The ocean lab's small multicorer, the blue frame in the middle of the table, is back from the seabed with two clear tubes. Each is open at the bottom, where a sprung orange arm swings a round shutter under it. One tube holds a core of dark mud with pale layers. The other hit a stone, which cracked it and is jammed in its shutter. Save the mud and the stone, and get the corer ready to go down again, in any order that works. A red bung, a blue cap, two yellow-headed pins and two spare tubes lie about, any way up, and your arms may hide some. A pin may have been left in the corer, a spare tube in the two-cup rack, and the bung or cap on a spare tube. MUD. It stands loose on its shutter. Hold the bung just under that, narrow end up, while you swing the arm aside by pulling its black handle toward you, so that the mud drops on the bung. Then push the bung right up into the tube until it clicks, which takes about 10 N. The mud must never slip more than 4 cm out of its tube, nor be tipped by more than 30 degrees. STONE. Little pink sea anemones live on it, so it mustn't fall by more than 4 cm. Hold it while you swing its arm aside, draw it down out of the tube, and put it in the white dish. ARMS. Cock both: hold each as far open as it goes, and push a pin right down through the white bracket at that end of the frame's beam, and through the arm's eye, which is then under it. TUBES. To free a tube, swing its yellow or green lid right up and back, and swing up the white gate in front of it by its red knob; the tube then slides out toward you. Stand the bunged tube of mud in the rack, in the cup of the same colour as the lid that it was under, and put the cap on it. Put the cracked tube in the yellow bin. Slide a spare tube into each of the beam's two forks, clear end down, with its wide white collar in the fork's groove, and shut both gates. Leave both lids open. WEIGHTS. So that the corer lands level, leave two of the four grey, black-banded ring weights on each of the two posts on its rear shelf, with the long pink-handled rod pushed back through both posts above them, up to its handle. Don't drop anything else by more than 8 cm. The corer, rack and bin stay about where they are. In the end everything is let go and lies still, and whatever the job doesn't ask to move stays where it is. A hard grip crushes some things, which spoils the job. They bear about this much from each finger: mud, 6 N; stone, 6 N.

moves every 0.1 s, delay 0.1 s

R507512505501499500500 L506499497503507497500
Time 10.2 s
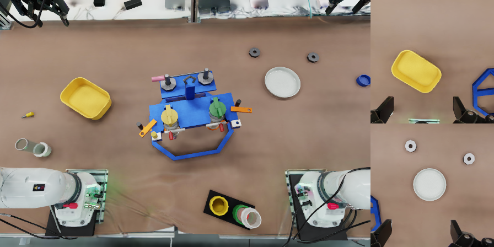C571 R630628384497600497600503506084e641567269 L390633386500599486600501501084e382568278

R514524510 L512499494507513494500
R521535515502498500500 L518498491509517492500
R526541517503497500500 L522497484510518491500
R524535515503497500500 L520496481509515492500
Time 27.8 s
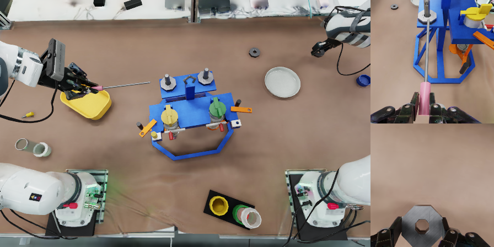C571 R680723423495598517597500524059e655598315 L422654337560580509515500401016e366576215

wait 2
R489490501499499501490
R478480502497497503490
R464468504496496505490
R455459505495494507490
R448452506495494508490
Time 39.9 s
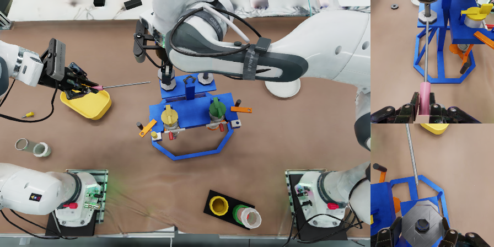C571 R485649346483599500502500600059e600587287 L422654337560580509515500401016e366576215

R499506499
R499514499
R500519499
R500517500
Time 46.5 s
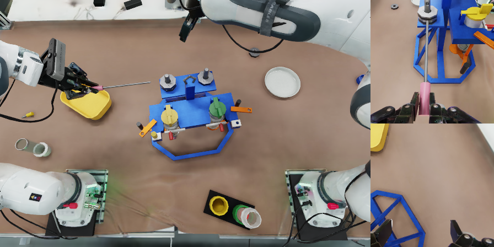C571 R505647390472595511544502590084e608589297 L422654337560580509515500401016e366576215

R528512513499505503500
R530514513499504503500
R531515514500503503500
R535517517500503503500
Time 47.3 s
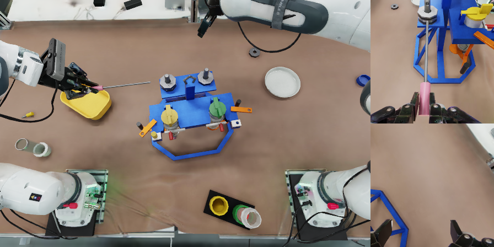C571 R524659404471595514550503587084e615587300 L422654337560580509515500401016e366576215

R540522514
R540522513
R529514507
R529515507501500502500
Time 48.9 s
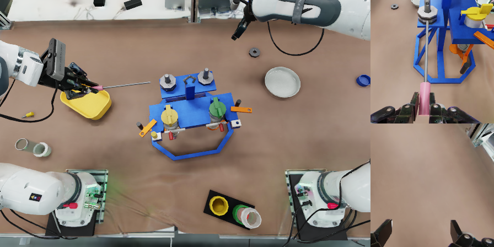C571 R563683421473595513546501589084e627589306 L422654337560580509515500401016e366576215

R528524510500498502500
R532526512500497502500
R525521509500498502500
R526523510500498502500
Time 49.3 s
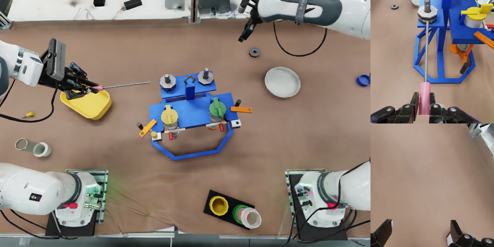C571 R572689424474596511543501590084e629591309 L422654337560580509515500401016e366576215

R527524510501497502500
R531526512501496502500
R524520510501498502500
R526522510500498502500
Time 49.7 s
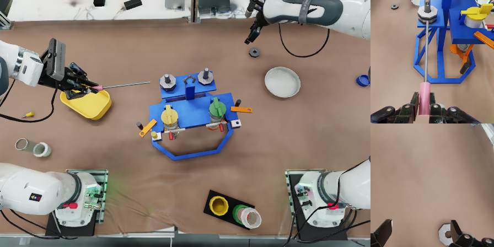C571 R581696426475596510539501592084e632594312 L422654337560580509515500401016e366576215

R527523511501497502500
R527523512501496502500
R531526514501496501500
R533528515501495501500
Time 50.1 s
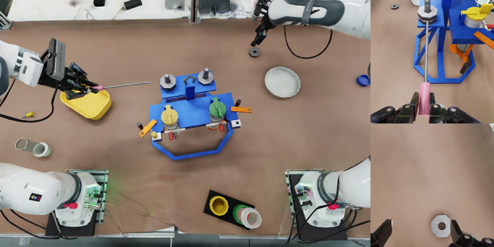C571 R590702428475597509535501594084e635596314 L422654337560580509515500401016e366576215

R523521513501497501500
R522520512501497501500
R520519512501497501500
R516514510501497501500
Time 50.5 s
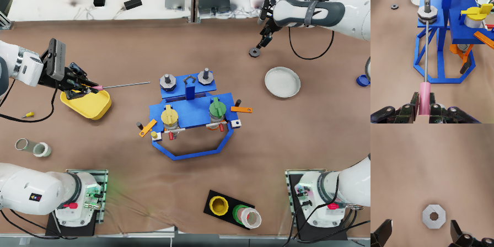C571 R598709430476597507531501595084e638600317 L422654337560580509515500401016e366576215

R516516509
R514516508501498501500
R511514507
R508514507501498500500
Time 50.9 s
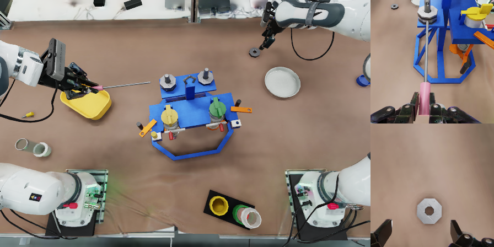C571 R602713431475597507529501596084e639602319 L422654337560580509515500401016e366576215

R505514507
R504513506
R503513506
R502513506
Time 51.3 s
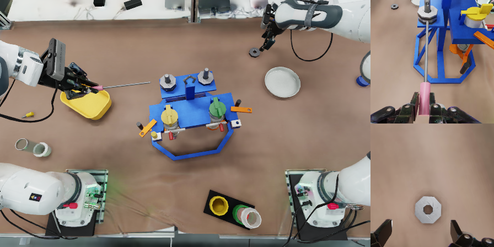C571 R602716432475597506528501596084e639604320 L422654337560580509515500401016e366576215

R501513506
R501513506
R501510506
R501507506
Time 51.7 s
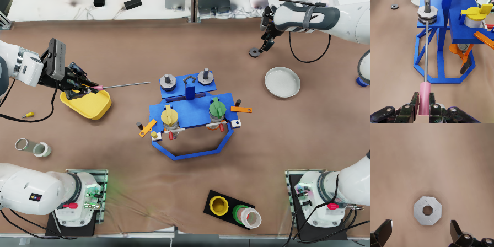C571 R602719432475597506528502596084e639606321 L422654337560580509515500401016e366576215

R501504506
R501503505
R501503505
R501503504
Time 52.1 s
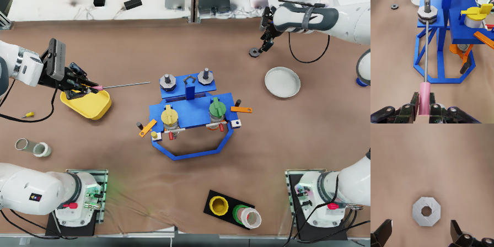C571 R602719433475597506528501596084e639607321 L422654337560580509515500401016e366576215

R501503503
R502503503
R502503503
R502503503
R502503503
R502503503
R502502502
R502502501
hold
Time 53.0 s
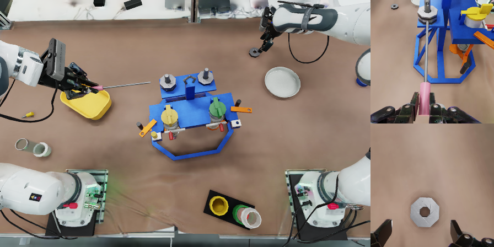C571 R602720433475597507528500596084e639607322 L422654337560580509515500401016e366576215

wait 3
R499509501
R497519502
R497519502
R495522503
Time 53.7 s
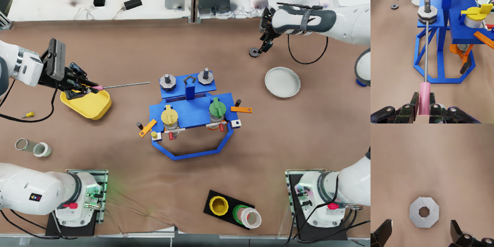C571 R602723433475597507528500596084e639609323 L422654337560580509515500401016e366576215

R494521503
R494518503
R495514503
R496512503
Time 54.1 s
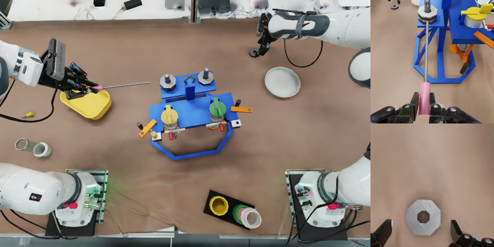C571 R601729434475597507528500596084e639612324 L422654337560580509515500401016e366576215

R497510503
R497509502
R498506502
R498506502
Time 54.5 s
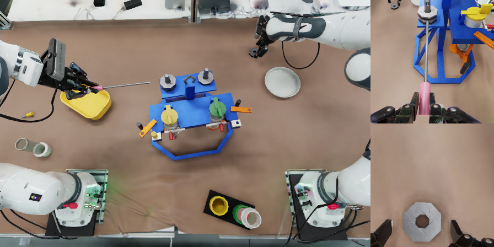C571 R600732434475597507527500596084e638615325 L422654337560580509515500401016e366576215

R498507502
R498507502
R498505501
R498503501
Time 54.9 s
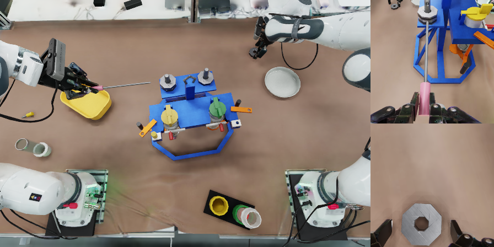C571 R600734434475597507527500596084e638616326 L422654337560580509515500401016e366576215

hold
hold
hold
hold
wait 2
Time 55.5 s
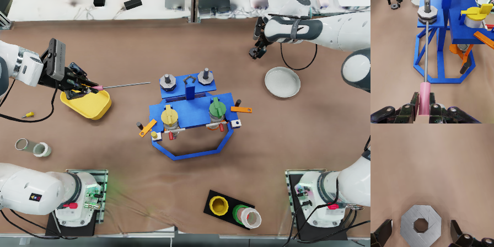C571 R599734435475597507527500596084e638616326 L422654337560580509515500401016e366576215

hold
hold
hold
R500500500499501500460
R500500500499501500460
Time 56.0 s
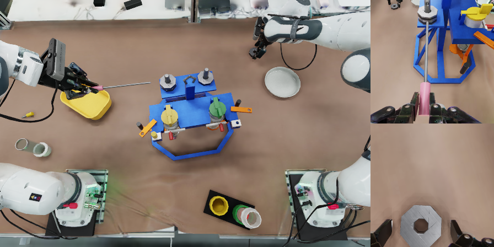C571 R599734435475597507527500596084e637617326 L422654337560580509515500401016e366576215

R500500500499501500460
R500500499499501500460
R500500499499501500460
R500500499499501500460
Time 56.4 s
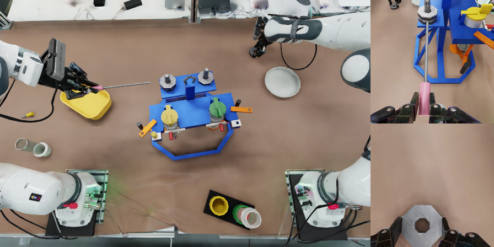C571 R599734435475597507527500596059e637617326 L422654337560580509515500401016e366576215

R500500499499501500460
hold
hold
hold
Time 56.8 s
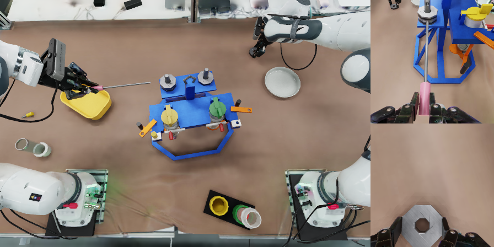C571 R599734435475597507528500596059e637617326 L422654337560580509515500401016e366576215

hold
R500487499
R500474498
R497459494
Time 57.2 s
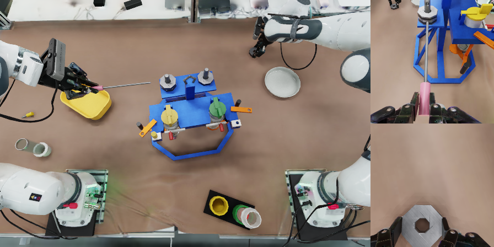C571 R599734435475597506528501596059e637616326 L422654337560580509515500401016e366576215

R493445490500500501490
R485434477500501502490
R478430464
R473430452499502503490
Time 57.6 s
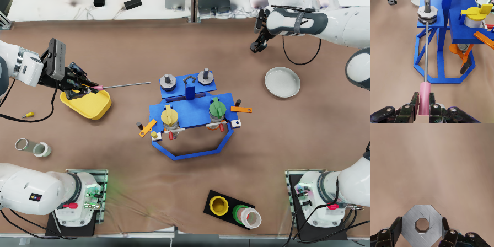C571 R596720435475597507529500596059e637609322 L422654337560580509515500401016e366576215

R480448456499502502490
R480449453499502503490
R478447451499502503490
R473441449499503504490
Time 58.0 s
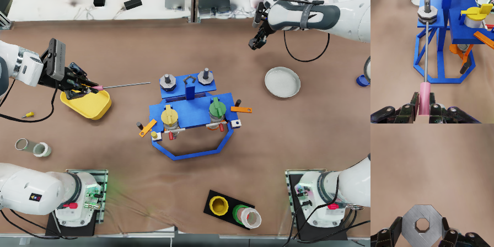C571 R589706425475597507531501595059e636596314 L422654337560580509515500401016e366576215

R469434446500503504490
R478448455500502504490
R478448454500501504490
R477448453500501504490
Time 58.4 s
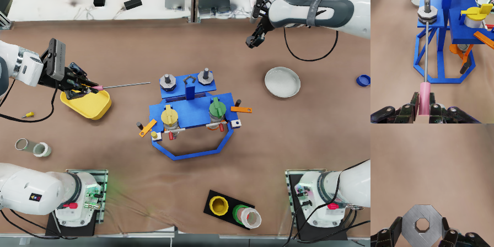C571 R580691416473596508532501595059e634586304 L422654337560580509515500401016e366576215

R472443450501502504490
R467437447501502503490
R465435444501501503490
R476451455
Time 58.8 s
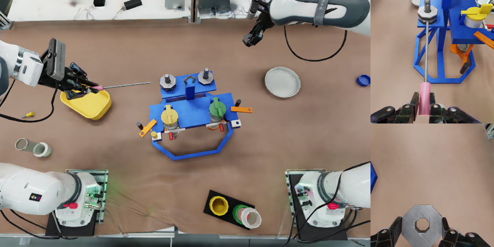C571 R570676405472596509533501594059e633579294 L422654337560580509515500401016e366576215

R476454456
R475455456501501502490
R467452451502501502490
R461447446502500502490
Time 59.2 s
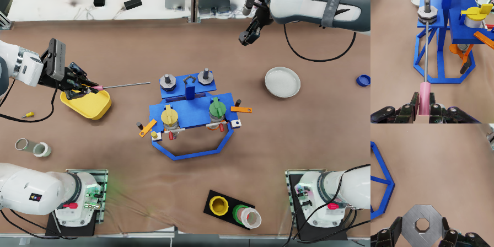C571 R562663396472596509533500594059e632573284 L422654337560580509515500401016e366576215

R458447442
R459449441502499501490
R464459446
R469468452501499501490
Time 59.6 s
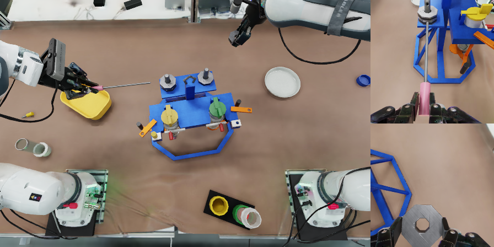C571 R547648381472595510533499595059e630570275 L422654337560580509515500401016e366576215

R474475458501498500490
R485484471
R484486472
R481486471501499499490
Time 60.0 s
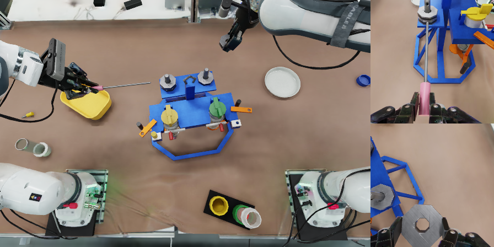C571 R538643372472596509531500595059e629568270 L422654337560580509515500401016e366576215

R479486470
R476485467501498498490
R476486467501498498490
R478488469501498498490
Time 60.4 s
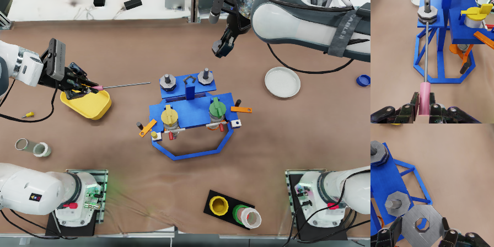C571 R530641363473596508530501595059e628568269 L422654337560580509515500401016e366576215

R479490471
R482493475501498499490
R484494477
R488499482501498499490
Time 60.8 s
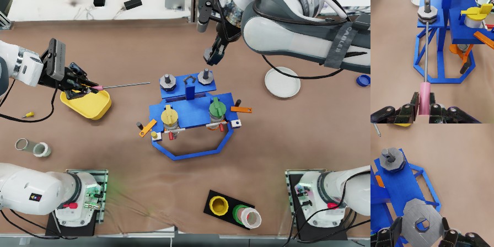C571 R523640355474596506529501596059e627568268 L422654337560580509515500401016e366576215

R490503486
R494507491
R496510495
R498511497
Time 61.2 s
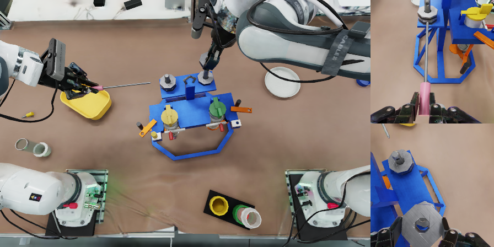C571 R521641352475597506528502596059e626568268 L422654337560580509515500401016e366576215

R498511499
R498510500
R498510499
R498510499
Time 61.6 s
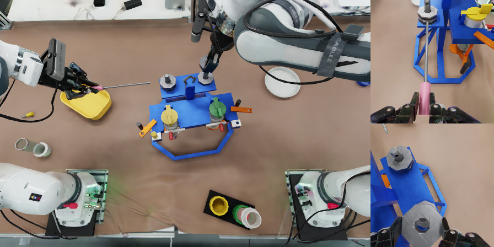C571 R521644352475597505528502596059e626569268 L422654337560580509515500401016e366576215

R498507499
R498504499503499500490
R497502499503499500490
R497500499
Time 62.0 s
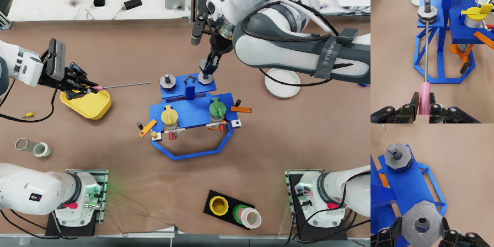C571 R521646352476597505528502596059e626569268 L422654337560580509515500401016e366576215

R497500499
R497499499
R497499499
R497499499
R497499499
R497499499
R498499500
hold
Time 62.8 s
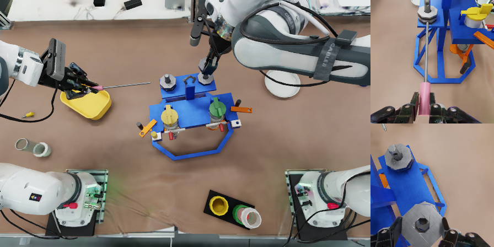C571 R520646351475597506528501596059e626569268 L422654337560580509515500401016e366576215

hold
R503500500
R503500500
R503503500
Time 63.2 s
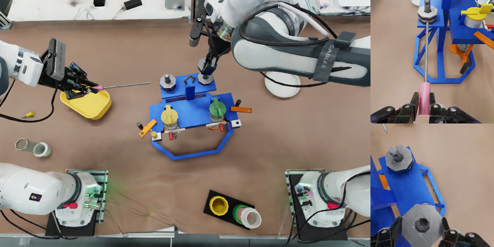C571 R520646351475597507527501596059e626569268 L422654337560580509515500401016e366576215

R503505499
R502508499
R502509499
R502507499
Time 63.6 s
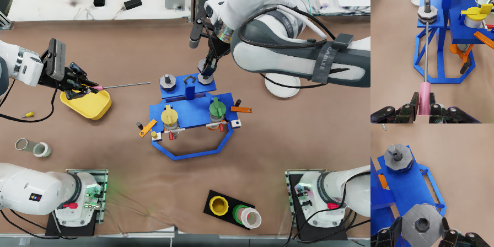C571 R520648351475597507528500596059e626569268 L422654337560580509515500401016e366576215

R502504499
hold
hold
hold
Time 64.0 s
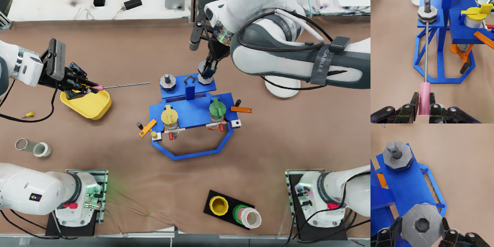C571 R520649351475597507528500596059e626569268 L422654337560580509515500401016e366576215

hold
hold
hold
hold
hold
R502499500
R502499500
R502499500
R502499500
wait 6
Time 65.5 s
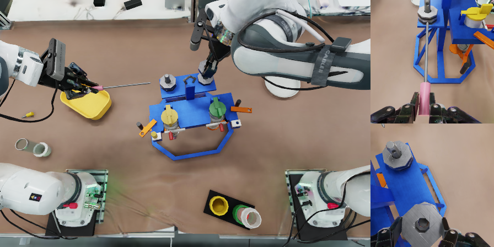C571 R521649351476597507528500596059e626569268 L422654337560580509515500401016e366576215

hold
R499503500
R500506500
R499514500
R499519500
R499517500
R500519499
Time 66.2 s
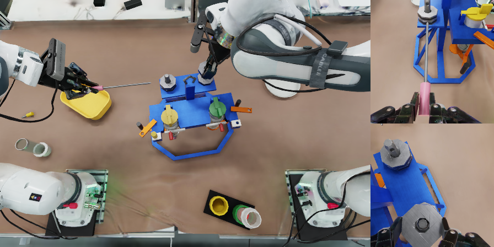C571 R520652351475596508528499596059e626569268 L422654337560580509515500401016e366576215

R500519499
R500520499
R500518499
R500518499
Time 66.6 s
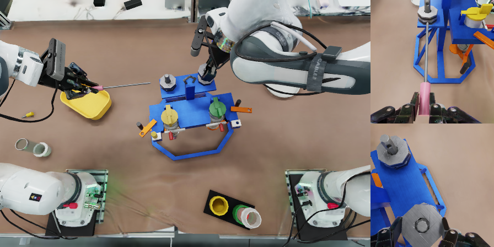C571 R520655351474596509528498596059e626569268 L422654337560580509515500401016e366576215

R500518499
R500519499
R500520499
R500517499
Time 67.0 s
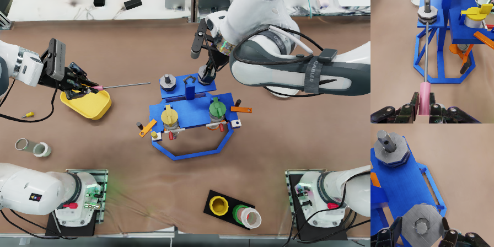C571 R520658351474596509528499596059e626569268 L422654337560580509515500401016e366576215

R500514499
R500511499
R500510499
R500509499
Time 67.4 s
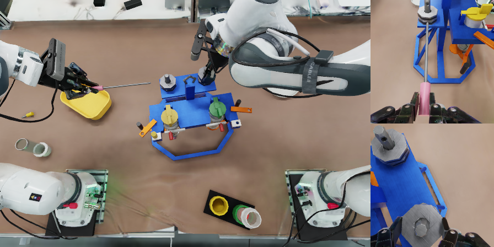C571 R520660351474596509528499596059e625569269 L422654337560580509515500401016e366576215

R500507499
R500504499
R500502499
hold
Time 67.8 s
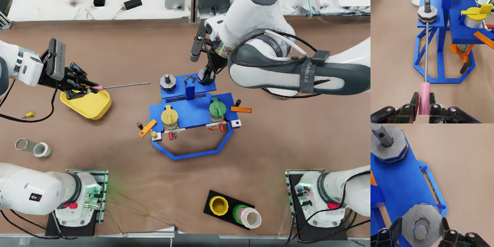C571 R520661351475596508528499596059e625569270 L422654337560580509515500401016e366576215

hold
R500501499499500500515 L509500502500500498490
R500501499499500500515 L517500504501499496490
R500500499499500500515 L525501506501499494490
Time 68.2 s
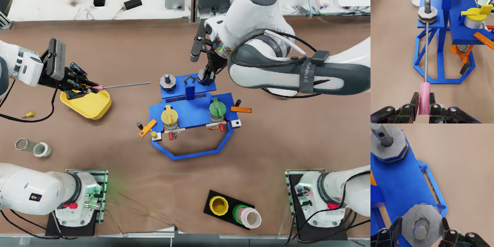C571 R520661351475597508528499596062e625569270 L424653337561579509515500401016e365575216

R500500500499500500512 L529502506502500493490
R498498501 L527504505502501495490
R497498502 L523504504502501496490
R497497503 L518503503
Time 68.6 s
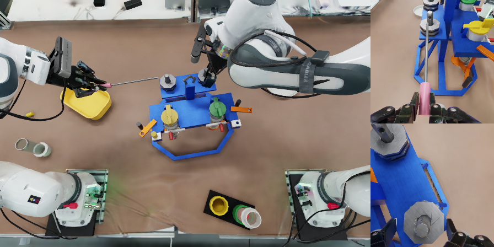C571 R521662350476597507527500596074e625569270 L431653339566575510516499401016e364574219

R496497503 L514502502
R496482503 L509502501
R496467503 L506501500
R496457503 L504500500
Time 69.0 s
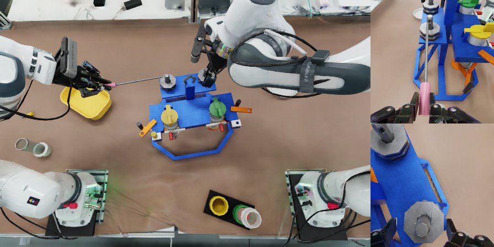C571 R521660350476597506527500596074e625569270 L434654339567574510516499401016e363573221

R497453502 L503500500
R498456499 L503500500
R499461496 L503500500
R500468488500502501500 L503500500
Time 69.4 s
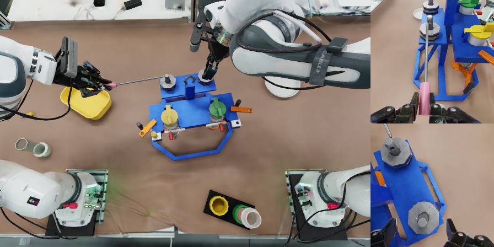C571 R521648351477597507527499596074e626569268 L435654339567574510516499401016e364573221

R500473482
R501481472499502500500
R501487464498502499500 Le505499499
R502492455498503498500 Le506499499
